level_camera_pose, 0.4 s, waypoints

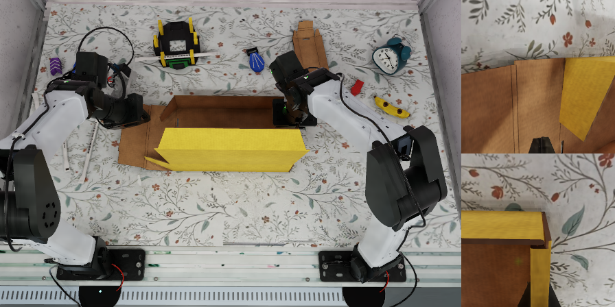R 156 822 357, 1 99 15, 100 -1 -1, 8. L -207 803 360, 46 86 21, 88 -47 0, 0. Camera 867, 1 95 31, 100 -1 0
R539706339501599515600499499008 L448701340546586521588453500000

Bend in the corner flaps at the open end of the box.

R539708339501599515600499499000 L443701324547587518588453499000
